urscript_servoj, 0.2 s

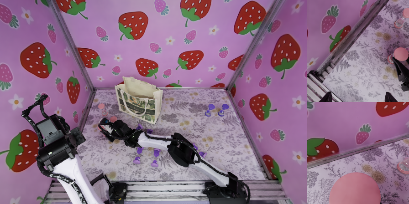R joints 65 153 126 9 -1 -1, 307 359 113, 40 86 -31, 91 -41 1, 35. L joints 37 49 74 -76 1 0, 158 422 302, 51 38 -77, 60 -80 1, 61. Camera -117 67 880, 64 -1 -77, -1 -100 0
servoj([1.1360, 2.6725, 2.1998, 0.1510, -0.0117, -0.0173]) # right
rq_move(159) # right
servoj([0.6532, 0.8513, 1.2954, -1.3187, 0.0126, 0.0029]) # left
rq_move(89) # left

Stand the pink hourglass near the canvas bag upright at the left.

servoj([1.1343, 2.6934, 2.1967, 0.2453, -0.0172, -0.0044]) # right
rq_move(255) # right
rq_move(86) # left
